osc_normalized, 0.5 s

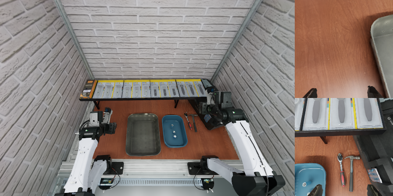R 303 -295 277, 69 0 -72, 1 -100 0, 59. L 225 296 162, 56 -11 -82, -18 -98 1, 60. Camera -124 61 886, 63 -1 -78, 0 -100 1

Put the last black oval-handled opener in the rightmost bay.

done
